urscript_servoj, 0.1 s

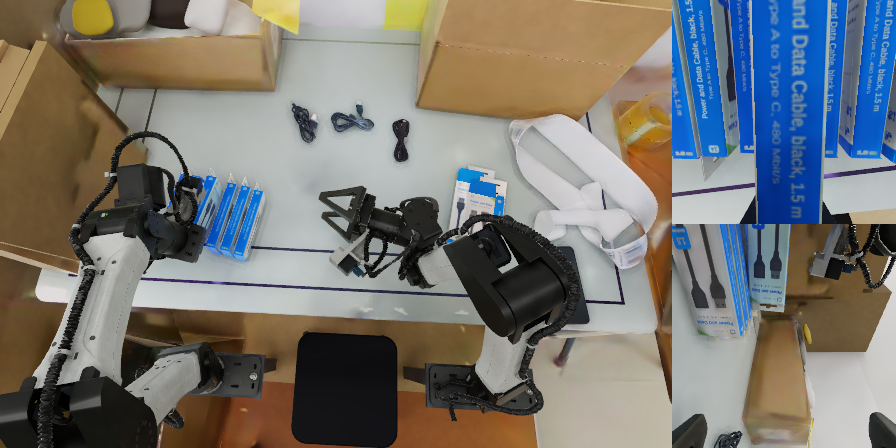R joints 30 117 36 80 -45 -90, 317 50 127, 27 96 -1, 2 1 100, 93. L joints 13 74 51 -55 1 24, 241 314 106, 21 2 -98, -19 -98 -7, 22. Camera 45 20 817, 33 1 -94, 5 -100 0
servoj([0.5175, 2.0475, 0.6284, 1.3969, -0.7820, -1.5751]) # right
rq_move(3) # right
servoj([0.2182, 1.2865, 0.8821, -0.9550, 0.0214, 0.4141]) # left
rq_move(196) # left

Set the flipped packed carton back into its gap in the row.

rq_move(0) # right
servoj([0.2303, 1.2640, 0.8040, -0.8484, 0.0378, 0.4221]) # left
rq_move(202) # left
